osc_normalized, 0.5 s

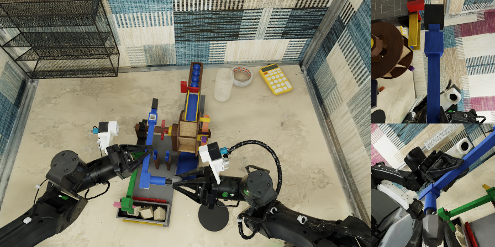R 198 -32 214, 14 99 9, 78 -5 -62, 25. L 277 43 235, 38 -92 -2, -13 -8 99, 14. Camera 19 -46 827, 49 -2 -87, -5 -100 -1

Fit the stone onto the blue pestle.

[0.006, -0.018, -0.006, -0.002, 0.008, -0.011, 1.00, 0.001, 0.003, 0.001, 0.000, 0.000, 0.000, 1.00]
